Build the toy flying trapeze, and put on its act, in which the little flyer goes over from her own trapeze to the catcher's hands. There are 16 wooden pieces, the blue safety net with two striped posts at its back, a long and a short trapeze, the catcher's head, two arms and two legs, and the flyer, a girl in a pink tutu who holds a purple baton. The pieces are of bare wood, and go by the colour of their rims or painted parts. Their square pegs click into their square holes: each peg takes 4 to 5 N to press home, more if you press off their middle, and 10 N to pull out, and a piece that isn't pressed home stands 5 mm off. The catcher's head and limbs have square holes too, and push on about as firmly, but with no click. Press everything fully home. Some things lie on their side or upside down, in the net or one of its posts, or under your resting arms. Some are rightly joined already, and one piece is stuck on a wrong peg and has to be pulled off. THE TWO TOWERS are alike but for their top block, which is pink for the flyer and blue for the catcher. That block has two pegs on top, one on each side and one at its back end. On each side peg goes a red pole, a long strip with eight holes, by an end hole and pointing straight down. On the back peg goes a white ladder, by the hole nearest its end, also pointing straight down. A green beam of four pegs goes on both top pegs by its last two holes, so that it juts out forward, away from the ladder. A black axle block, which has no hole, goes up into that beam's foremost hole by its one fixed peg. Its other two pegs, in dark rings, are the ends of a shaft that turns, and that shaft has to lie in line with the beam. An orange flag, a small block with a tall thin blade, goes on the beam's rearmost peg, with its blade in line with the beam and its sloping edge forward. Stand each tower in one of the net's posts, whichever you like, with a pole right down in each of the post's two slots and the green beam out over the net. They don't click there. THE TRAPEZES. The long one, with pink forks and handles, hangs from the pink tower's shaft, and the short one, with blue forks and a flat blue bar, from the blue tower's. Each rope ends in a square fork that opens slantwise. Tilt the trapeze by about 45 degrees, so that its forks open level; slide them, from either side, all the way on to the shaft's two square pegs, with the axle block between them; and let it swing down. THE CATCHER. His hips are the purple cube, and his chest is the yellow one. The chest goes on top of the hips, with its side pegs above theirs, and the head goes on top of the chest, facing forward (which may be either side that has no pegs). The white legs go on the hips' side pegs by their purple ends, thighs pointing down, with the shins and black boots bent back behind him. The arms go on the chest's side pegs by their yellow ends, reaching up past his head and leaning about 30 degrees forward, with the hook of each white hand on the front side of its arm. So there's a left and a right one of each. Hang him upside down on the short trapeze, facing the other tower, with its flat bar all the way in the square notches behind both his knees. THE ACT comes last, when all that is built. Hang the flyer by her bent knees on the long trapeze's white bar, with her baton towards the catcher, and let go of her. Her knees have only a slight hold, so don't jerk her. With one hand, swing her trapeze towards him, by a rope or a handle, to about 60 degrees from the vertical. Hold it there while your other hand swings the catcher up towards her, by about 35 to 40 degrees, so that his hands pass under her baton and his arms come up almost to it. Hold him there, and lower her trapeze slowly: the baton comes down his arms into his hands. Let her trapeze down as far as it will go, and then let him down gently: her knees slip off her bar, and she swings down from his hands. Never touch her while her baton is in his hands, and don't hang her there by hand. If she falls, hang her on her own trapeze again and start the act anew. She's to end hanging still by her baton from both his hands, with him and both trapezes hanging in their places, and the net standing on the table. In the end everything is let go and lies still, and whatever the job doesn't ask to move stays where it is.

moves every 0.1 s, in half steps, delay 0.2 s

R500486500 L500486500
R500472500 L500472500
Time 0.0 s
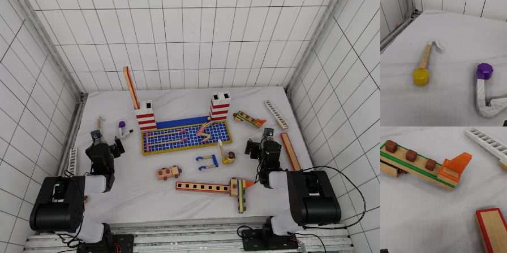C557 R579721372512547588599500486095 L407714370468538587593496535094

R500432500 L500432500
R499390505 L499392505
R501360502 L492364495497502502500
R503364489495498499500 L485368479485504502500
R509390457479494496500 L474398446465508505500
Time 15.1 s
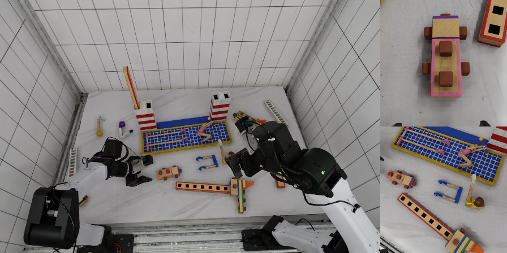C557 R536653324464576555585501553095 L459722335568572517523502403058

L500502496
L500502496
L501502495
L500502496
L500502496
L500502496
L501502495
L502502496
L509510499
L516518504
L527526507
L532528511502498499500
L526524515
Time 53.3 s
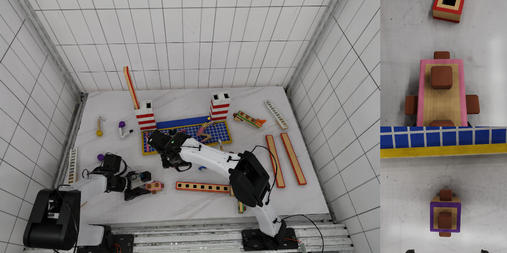C557 R485718346496596527599501512053 L458732322571569511516499401031

L491510505501498506490
L491510505501498506490
L491510505501498506490
L491510505501498506490
L491510505
L491510505
L491510505
L497504502499500503490
L502500499500500500490
L500500500500500500523
L500500500500500500523
L500500500500500500520
L504496495
L506494494497502495500
L506492491496502493500
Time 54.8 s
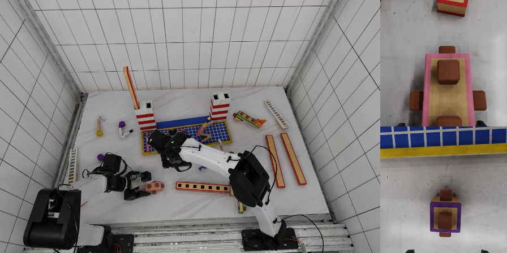C557 R485718346496596527599501512053 L457733323569571512516501401052

L501486490496502493500
L494480490496502493500
L487470487496504493500
L484462486497504495500
L476446487499506494500
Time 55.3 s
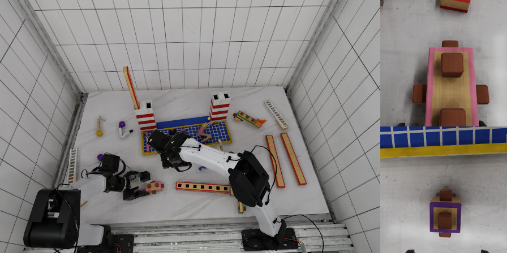C557 R485718346496596527599501512053 L455733323569571513518500402052

L467434485500506493500
L473438483499508491500
L485448476498510489500
R508490498498498501500 L504462472495510489500
R518482496 L513468478497508488500
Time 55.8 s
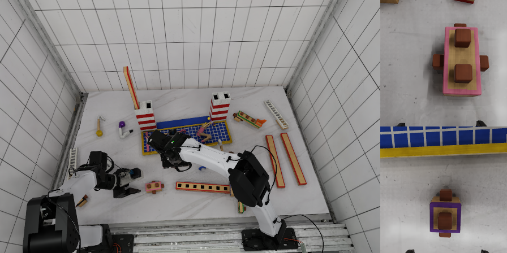C557 R485718346496596527599501512053 L446726324567573514519502402052

R545470496497496502500 L515468486499506487500
R571460497495494503500 L515470493500504488500
R580452496495494503500 L516470495500504488500
R585446504498496508500 L515470498502504487500
R584454503498494508500 L515470498502504487500
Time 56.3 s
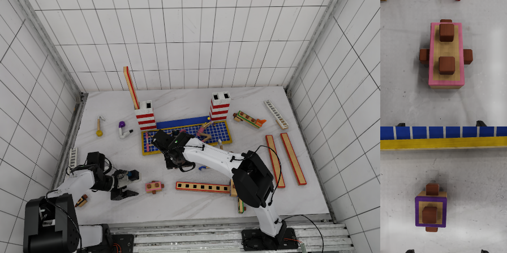C557 R492716346497597525599500513053 L446726321567573511517500401052

R591466499498492508500 L515470498502504487500
R589472504499494510500 L515470498502502487500
R588474505501494513500 L516470500502502487500
R583476506504494514500 L516470500502502487500
R581480507507494515500 L516470500502502487500
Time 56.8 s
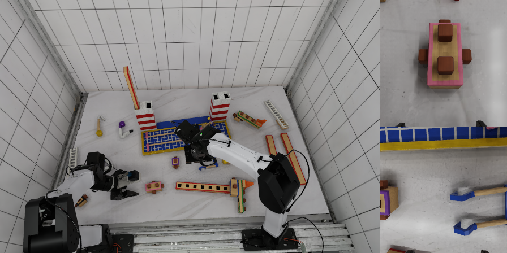C557 R512711348494597524599503512053 L446726321567573511516500401052

R580484508509494515500 L516470500500502488500
R578486509509494515500 L516470500502502487500
R579490510512494516500 L513472499500502488500
R578492513514494515500 L514476496500502488500
R576494512517494516500 L514476496500502488500
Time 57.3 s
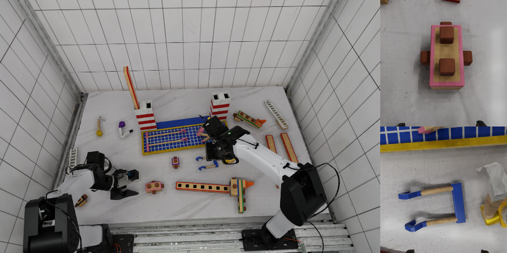C557 R529710350490596527599507510053 L446725321568573511516500401052

R575494515520494514500 L513478499501502490500
R573496516523494511500 L513478499501502490500
R573496519525494510500 L513478499501502490500
R572496522527496509500 L513478499501502490500
R571496524529496508500 L513478499501502490500
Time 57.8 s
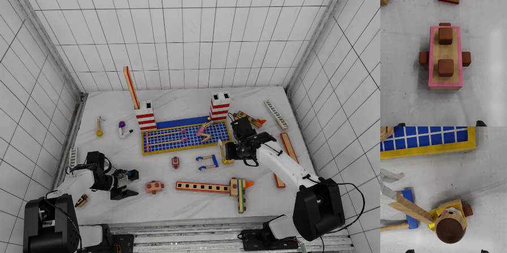C557 R550712353488593536599511506053 L446725321568572511516500401052

R571496527532496506500 L511480498501502490500
R572494529533496504500 L508486498500502493500
R571492532534496502500 L505494497
R572490533535494500500 L503496498
R570490534536494497500
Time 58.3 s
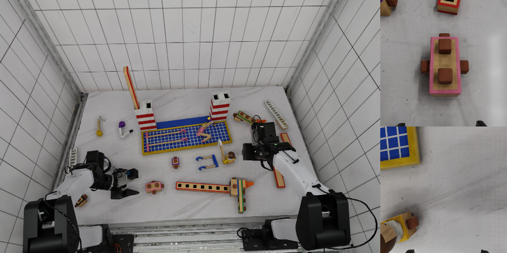C557 R568715356490587548599511502053 L447723321571570511516499401052

R571490536536494494500
R571488539535496493500
R571492543534496491500
R566500546531496490500
R555506544527494491500
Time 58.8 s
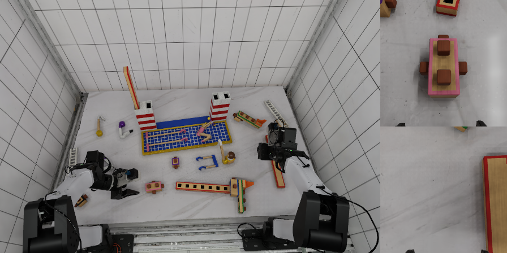C557 R583716361496580560600506499053 L448722321571570511516499401052

R538502535521494492500
R526500535520492495500
R518500533518492496500
R514504531517494497500
R511500526515494498500
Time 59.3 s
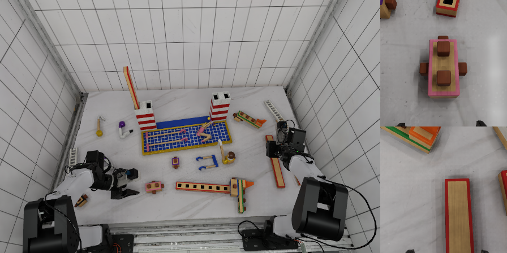C557 R593720367500576565600501499053 L448722321571569511515499401052

R509496523513496499500
R508496521513496499500
R505496520512496500500
R504498521512496500500
R504496521510496501500
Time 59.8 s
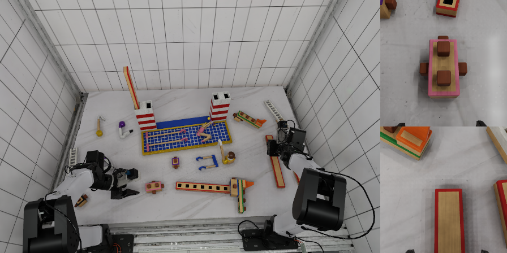C557 R594723370501574567600499499053 L448722321571569511515499401052

R502492518512496500500
R502484515512496500500
R502480515512496500500
R500482512510496501500
R500482512510496501500
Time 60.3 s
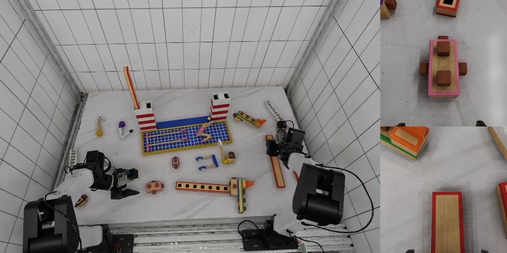C557 R595725372501574567600499499053 L448722321571569511515499401052

R500482512510496501500
R500482512510496501500
R500482512510496501500
R500482512510496501500
R501484509509496499500
R500486507506498499500
R500490504
R499492503
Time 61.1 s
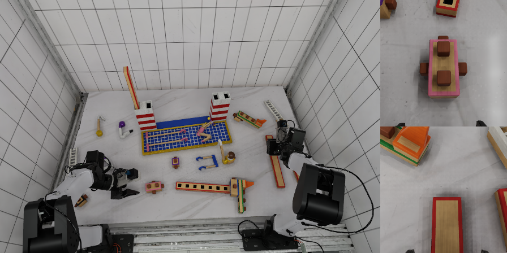C557 R595724373500572569600500500053 L448722321571569511515499401052

R499492503
R499492503
R499492503
R499492503
R498492501
R500494500
R500494500
R500494500
R498494501
R500494500
R500494500
R500494500
R498494501
R500494500
R501502509
R499510517
R499522529
R500536531
R497538525
R497532523
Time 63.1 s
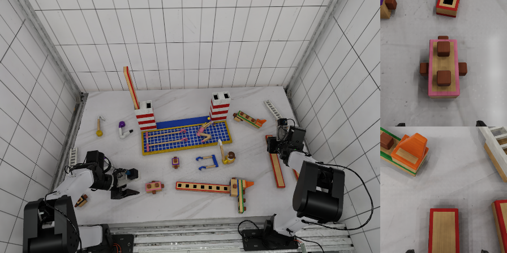C557 R595726377500571570600499501053 L448722321571569511515499401052

R499524522
R500518516
R500520512
R499524510
R500526512
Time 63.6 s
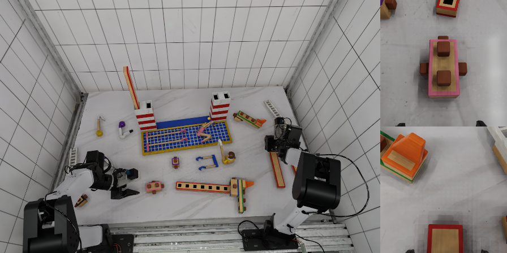C557 R595728380500570571600499502053 L448722321571569511515499401052

R499528510
R499528510
R498522508
R498520504
R500516500
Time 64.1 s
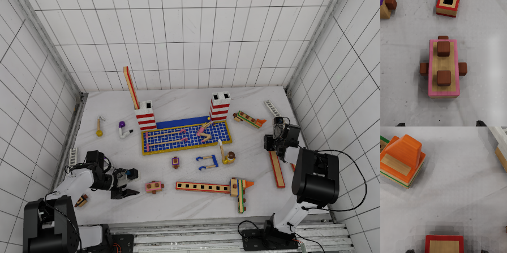C557 R595730383500570571600498502053 L448722321571569511515499401052

R499516498
R499516498
R498518497
R498518497
R498518497
R498518497
R498518497
R500516496
R501510497
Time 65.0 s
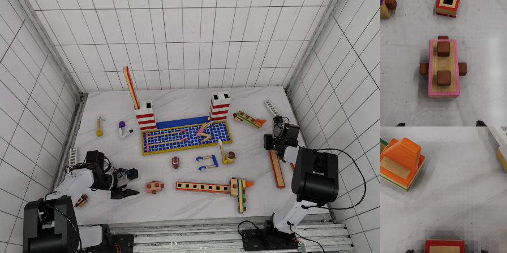C557 R595731383500571571600499501053 L448722321571569511515499401052

R501504497
hold
hold
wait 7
R499502498501498502460
R499502498501498502460
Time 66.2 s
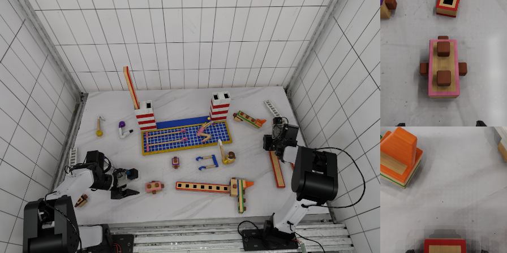C557 R595732383501571570600499500044 L448722321571569511515499401052

R499502498501498502466
R499504498500498500470
R499502498500498500470
R499504498500500500470
R499494498
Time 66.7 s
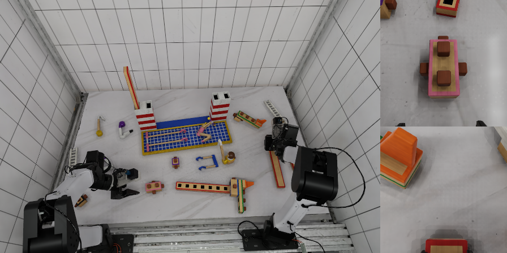C557 R595732383501571570600499500031 L448722321571569511515499401052

R499484498
R499466498
R499446498
R500440500
R501438502
R501456502 L501498502497496502500
R499472498 L499494503493494504500
R499478498 L502490508482488509506
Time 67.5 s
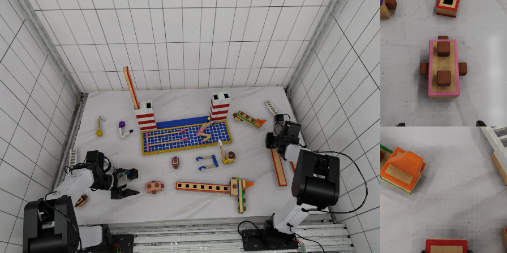C557 R595726383501571570600499500031 L448722321571569511515499401052

R501476502 L505490509473482514506
R500474504 L509492506465474519509
R500472504 L508498502458466523506
R500472504 L507498500457460526507
R500472504 L507498503458456528505
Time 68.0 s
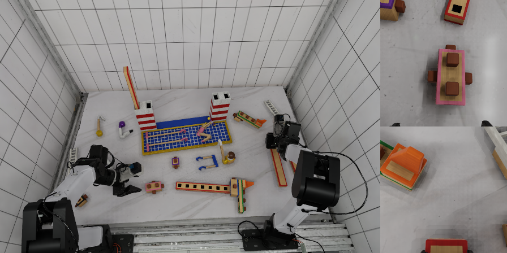C557 R595727382500573569600499500031 L451719324567574508523489403063

R500472504 L507498503461452528507
R500472504 L506498506464450529505
R501474506 L505498504467448530506
R500480504 L504496507469446530500
R501492502 L504496507474444530506
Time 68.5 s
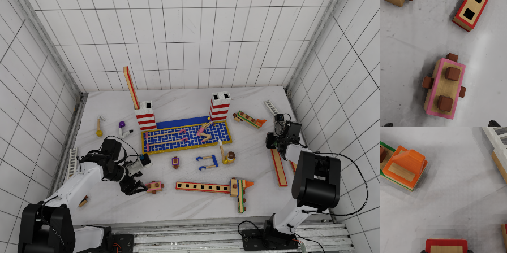C557 R595725382501572570600499500031 L455716323554584503546474415073

L504494507478442530500
L503496505483440529506
L503494505484440528500
L501494506489438528506
L501494509492438529500
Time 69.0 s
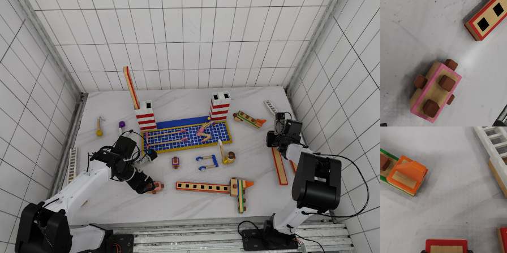C557 R595724383501571570600499500031 L459715322540592503571471435082

L498496508495436526506
L498496508498436527505
L496498509502434527506
L496498509504434526500
L495500510508434525500
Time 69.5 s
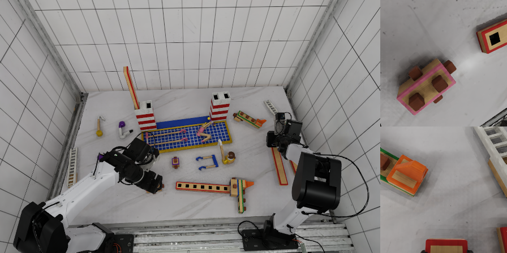C557 R595724383501571570600499500031 L464713320524597508592481465092

L490502511510434524500
L488510512513436525500
L487514513516436526500
L484520517516444523500
L483520522517452520500
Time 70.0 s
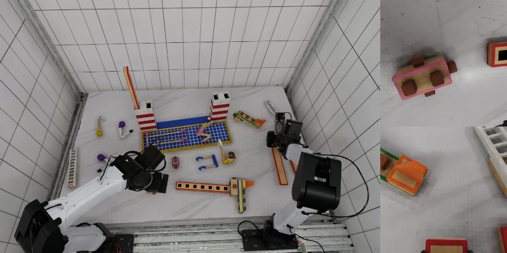C557 R595724383501571570600499500031 L465713318509598516600492495093

L481518526518460517500
L482520525517472516500
L484522524515480512500
L483526522512486512500
L483524518510490513500
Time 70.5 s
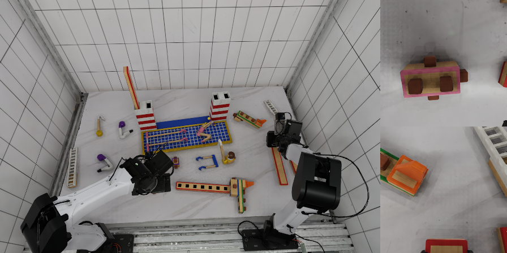C557 R595724383501571570600499500031 L465715319501598521599497511093

L483520515509492511500
L485516514509492511500
L485514514509494511500
L484514512509494511500
L484514512507496512500
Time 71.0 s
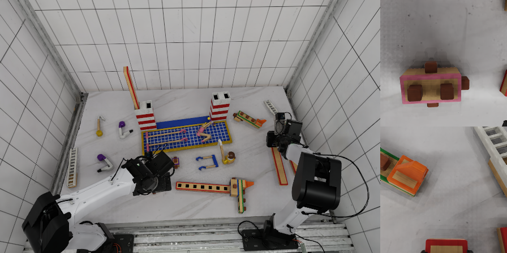C557 R595723383501571570600499500031 L465716320500598522599497514093

L483514510506496510500
L483514510506496510500
L483514510506496510500
L485514509506496510500
L485514509506496510500
L485512509506496510500
L487510510505496509500
L489510509505496509500
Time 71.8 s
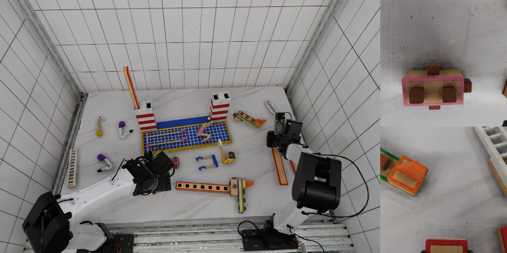C557 R595723383501571570600499500031 L464717320499597523599498514093

L488510507505496509500
L488508507505498509500
L488508507505498509500
L490508506504498507500
L490508506504498507500
L490508506504498507500
L490508506504498507500
L490508506504498507500
L490506506504498507500
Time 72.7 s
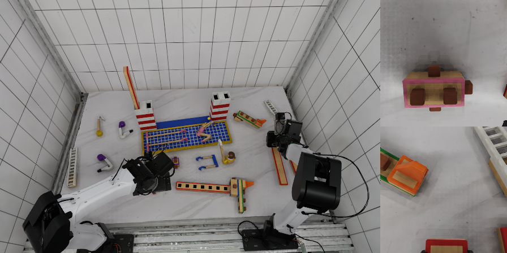C557 R595723383501571570600499500031 L464717321498597524599498514093

L494504506503498505500
L496502505
hold
hold
hold
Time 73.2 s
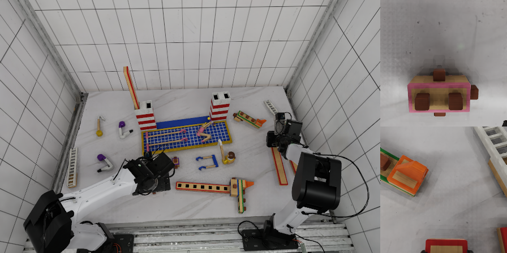C557 R595723383501571570600499500031 L463718321496597525599501515093

L499512503
L499524503
L500538504
L501542506
L505532509
L506524510
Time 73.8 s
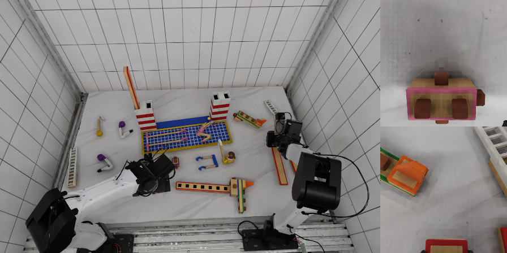C557 R595723383501571570600499500031 L462723321494597524599503515093

L507520512
L505514511
L502514511
L502512511
L499516510
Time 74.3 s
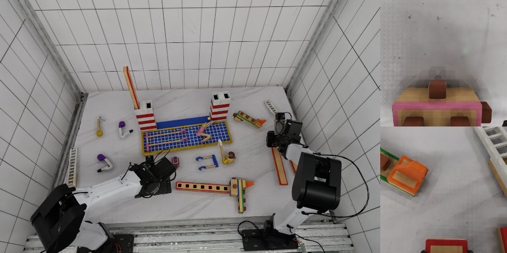C557 R595723383501571570600499500031 L463728322495597525599501515093

L496518509
L496518509
L498512508
L500506507
L499502505
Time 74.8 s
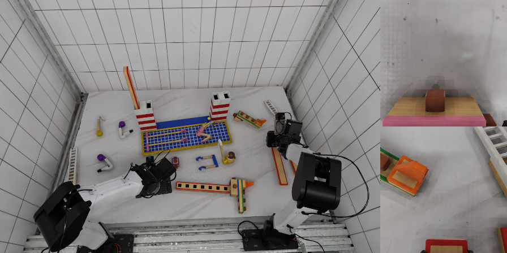C557 R595723383501571570600499500031 L463731322495597525599501516093

L498500504
L495500503
L495500503
L495500503
L497500502
L497500502
L497500502
L495500503
L495500503
L497500502
hold
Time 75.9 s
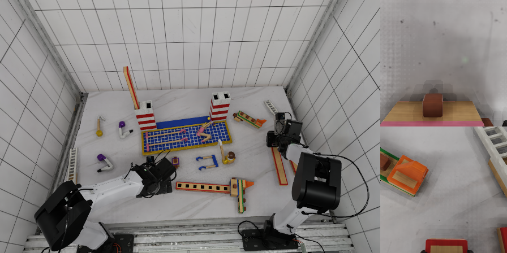C557 R595723383501571570600499500031 L463731323495597525599501516093

hold
L498500501498502501460
L498500501498502501460
L498500501500502500460
L498500501500502500460
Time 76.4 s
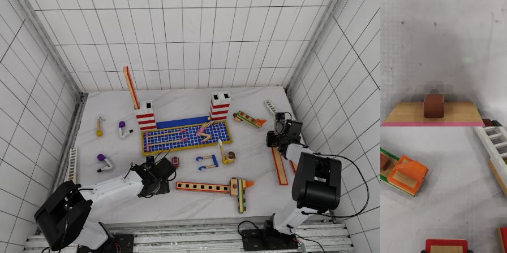C557 R595723383501571570600499500031 L463731323495597525599501516074

L498500501500502500460
L498490501
L498480501
L498462501
L499444503
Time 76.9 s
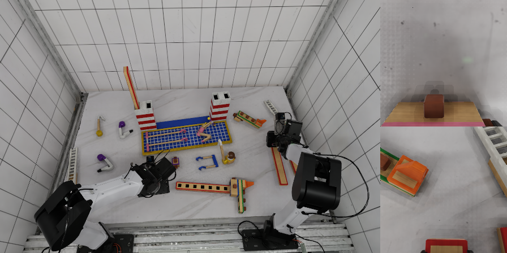C557 R595723383501571570600499500031 L463731323495597525599501515074

L502440503
L503446505
R492486502503496501490 L490462492501502502490
R486474504507494500490 L480470482501504506490
R471450513516488500490 L457480484503512512490
